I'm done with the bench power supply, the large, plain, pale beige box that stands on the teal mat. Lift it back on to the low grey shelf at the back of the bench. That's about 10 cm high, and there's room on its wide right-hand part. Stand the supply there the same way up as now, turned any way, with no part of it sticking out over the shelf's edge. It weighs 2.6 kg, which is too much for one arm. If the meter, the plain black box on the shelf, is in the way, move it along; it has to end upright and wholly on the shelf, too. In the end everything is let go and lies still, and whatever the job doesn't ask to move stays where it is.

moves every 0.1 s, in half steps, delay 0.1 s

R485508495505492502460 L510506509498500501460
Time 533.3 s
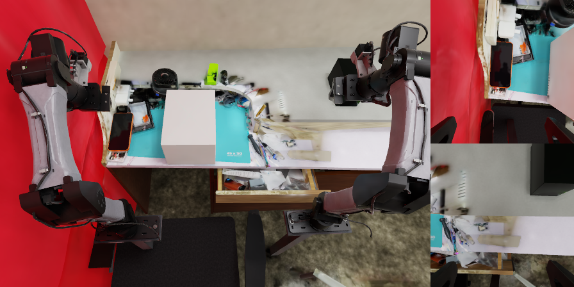C560 R596640371498588548600502501092 L416642364496590544600502505092

R470516490510482505460 L520510518497500499460
R450524483517470506464 L533518530496500500460
R433516481529460508484 L540524543495498498460
R418512486536454510492 L541528546495498498460
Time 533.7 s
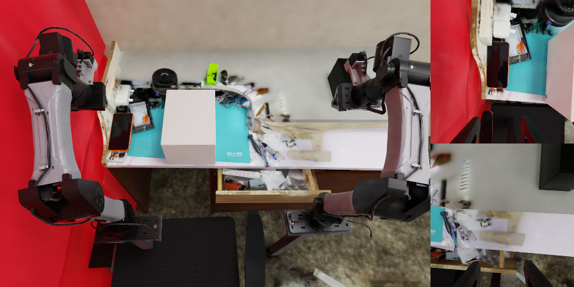C560 R592647367492588547599504509038 L420644367497591542600502502024

R414514492539452513500 L538528548496494500477
R410516500539450513500 L538528548496494500495
R410518505537450514500 L538528548497494499500
R433500510532462511500 L522518535499492498500
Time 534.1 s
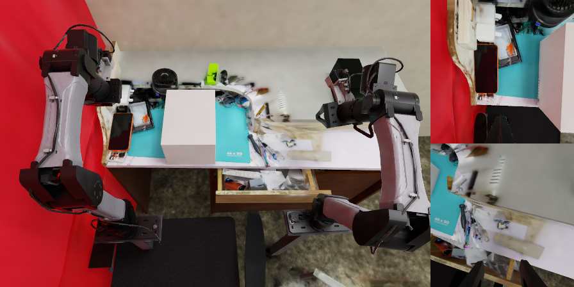C560 R579655363475581553594508532038 L428650373499593538600501500000

R433500510532464511500 L522516535500492500500
R428504508535464512500 L524520536498494501500
R435504503530468510500 L523518532
R431502505532466511500 L524518536499496498500
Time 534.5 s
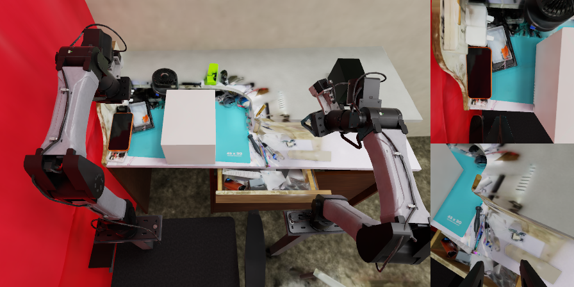C560 R570661362463575555588509547038 L432654378499594535600501501000

R426502509535464512500 L525516538500496500500
R434504506530468512500 L524512534
R431504505530466512500 L527514537500496500500
R426500509535466512500 L526512541
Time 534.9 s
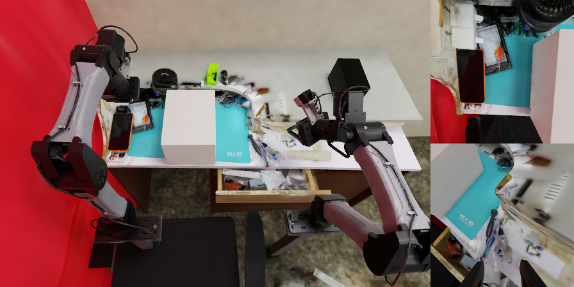C560 R561666361452569555580508559038 L436658381499595532600500501000

R432500507532468511500 L522506536504496499500
R427502506531468514500 L524508540502496499500
R423500512534466517500 L525508542
R428498508532468516500 L526506539502498499500
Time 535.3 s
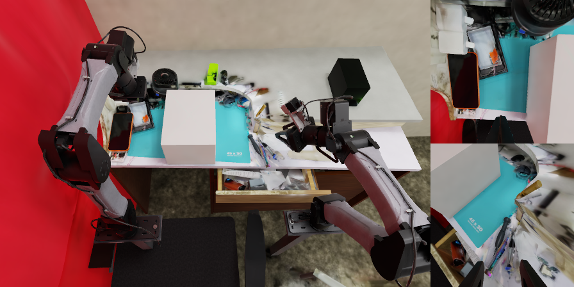C560 R551673361442563552569506572038 L439662386500595530600500501000

R424500510529468521500 L527512537
R420502514528468523500 L526512539502498499500
R423506512525468525500 L523512538
R421506511523468526500 L524514540503496501500
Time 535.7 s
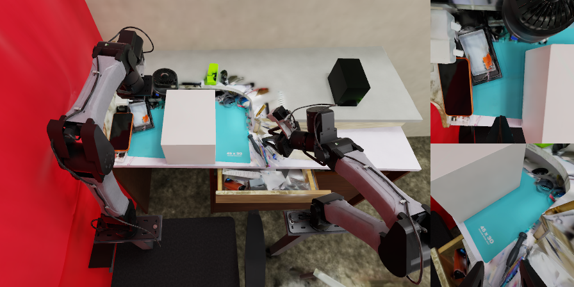C560 R541680360430555546557505582038 L443667390500596528600500500000

R416502515524470529500 L523516538501496502500
R414498511526470529500 L523514538
R417498512524470529500 L522514536500498500500
R424490514524474529500 L519514533
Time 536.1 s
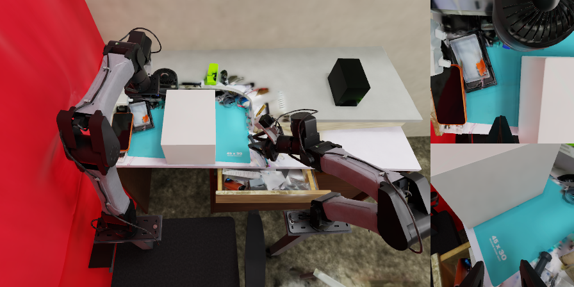C560 R530688361421549537545506589038 L446671394500597526600500500000

R430484514524476529500 L518510531
R439480508523478526500 L516508526
R449476507520482524500 L516504524502498499500
R457476506517484521500 L513500523
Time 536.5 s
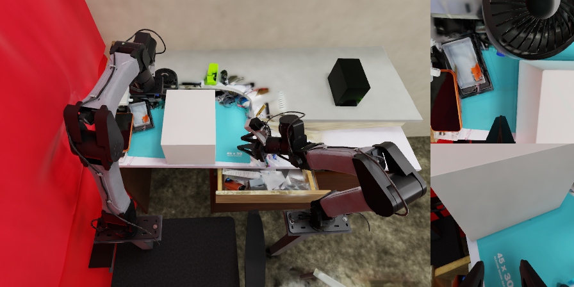C560 R522691362414540532537504593038 L448674397500597525600500500000

R465478503513486518500 L512500521
R470482499512486515500 L513500517
R471482498509488514500 L512500515
R471484498509488514500 L513500517500498500500
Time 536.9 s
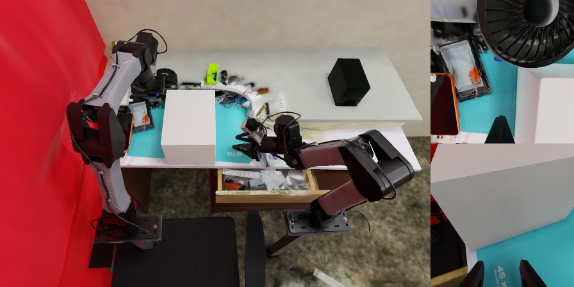C560 R518692363411536530533503594038 L449675399500597525600500500000

R471486498509488512500 L511500517
R474486499509488512500 L510502515
R478480500509490512500 L508500505
R483476500508492510500 L508498505
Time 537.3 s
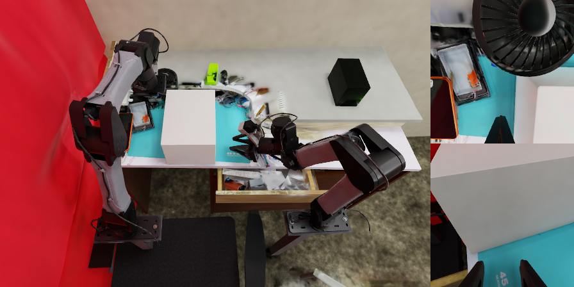C560 R516694363410534527530503595038 L449676400500597525600500500000

R485472499508494510500 L508496505
R485476499505494509500 L506496504
R487476501505494509500 L506496504
R487478501505494509500 L506496504
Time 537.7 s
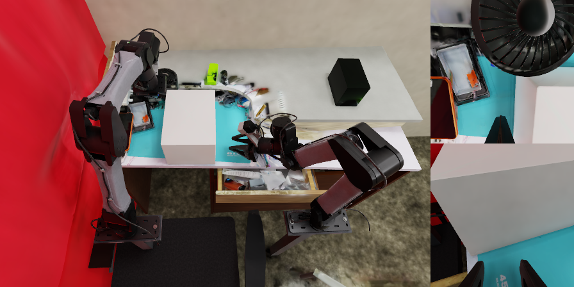C560 R516693363410533527530502596038 L449676400500597525600500500000

R487478501505494509500 L506496504
R487478501505494507500 L506496504
R489480500503494507500 L505498502
R489482500503494507500
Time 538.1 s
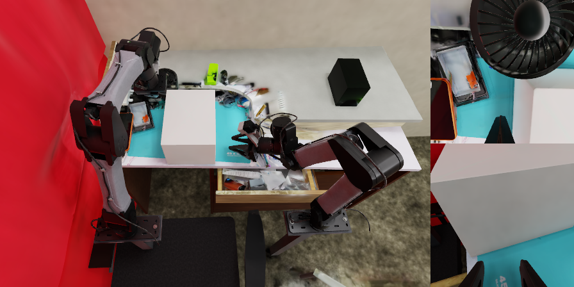C560 R516693363409532527529501596038 L450675401500597526600499501000

R489482500503496507500
R489482500503496507500 L499502496
R489482500503496507500 L498502494
R489482500505496507500 L499500496
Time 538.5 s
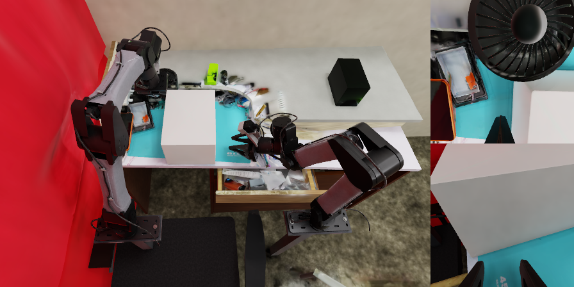C560 R516692363409532527529502596038 L450675402500597526600500501000

R489484500504496505500 L498500494
R489484500504496505500 L498500494
R489484500504496505500 L498502494
R490484502504496505500 L498502494
R492484501504496505500 L498502494
R492484501504496505500 L498502494
R490484502504496505500 L498502494
R490484502504496505500 L498502494
R492484501504496505500 L498502494
R471480503504496505500 L505524490
R450474504504496505500 L511548485
R440474506504496505500 L515564484
R444476515504500505500 L517558494
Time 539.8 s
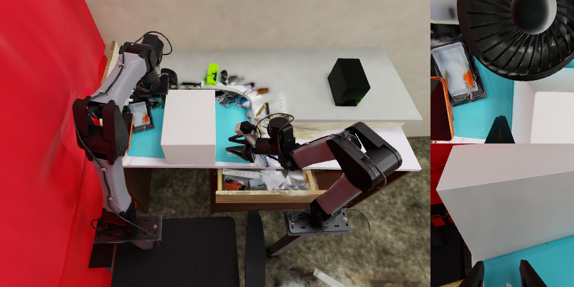C560 R510691361408532523525501597038 L451683398499598520600501501000

R460482518502504506500 L517526511512500498500
R467484519502506506500 L517508517514500497500
R472478517505504507500 L529496515512502493500
R474470516507502508500 L541496508510506488500
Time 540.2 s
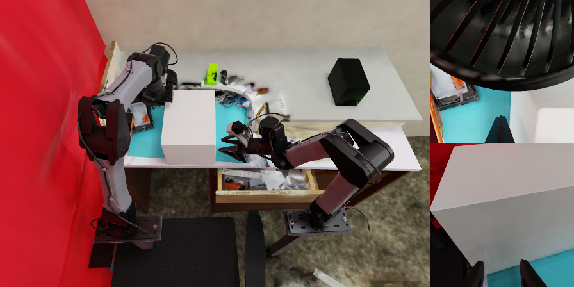C560 R506693361409533523525503597038 L454687399498598521600502501000

R478466515510502509500 L555496505508510482500
R481468512510502509500 L572498504508514476500
R485468510508502510500 L575498506507514474500
R487468511508502510500 L575498506507514474500
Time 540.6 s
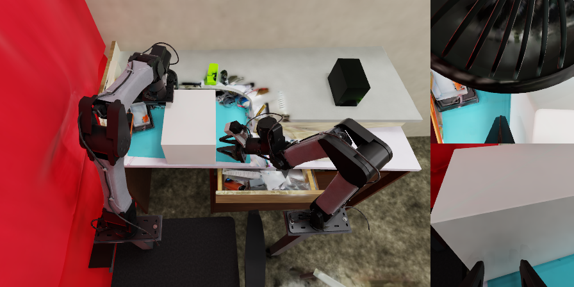C560 R505692361408532523525502597038 L455687399499597523600501500000

R486468503508504510500 L577500500503520475500
R485468493508506510500 L584502500501526476500
R483466477508508510500 L599504496501538476500
R481464460511510511500 L615506492500550477500
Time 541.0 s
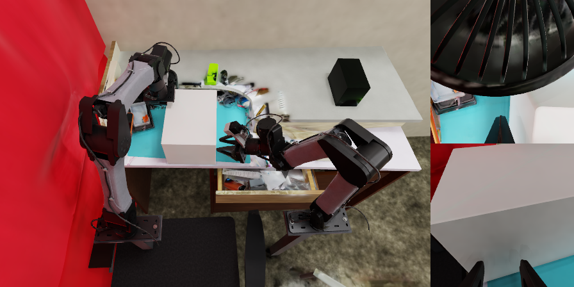C560 R505693360409533526529503596038 L456687400500597524600501497000

R478458453511510513500 L627508486495558476500
R478454455510510515500 L631512480493560477500
R480450465510514515500 L629514472490560478500
R483450472510516515500 L621518464488560479500
